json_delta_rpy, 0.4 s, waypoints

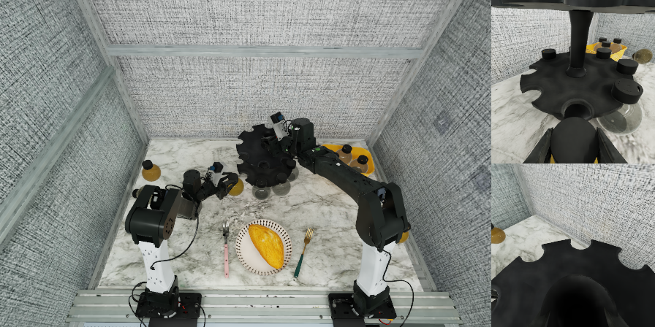R 519 -18 252, 70 61 -39, 65 -76 -1, 38. L 426 117 119, 59 -79 -17, -80 -60 5, 41. Camera -126 66 888, 63 0 -77, 0 -100 0

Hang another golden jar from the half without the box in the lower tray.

{"right": {"position": {"x": 0.1, "y": -0.1, "z": 0.0}, "grip": 0.34}, "left": {"position": {"x": 20.3, "y": -39.7, "z": -1.1}, "rotation": {"roll": 0.0, "pitch": 0.5, "yaw": 0.9}, "grip": 0.36}}
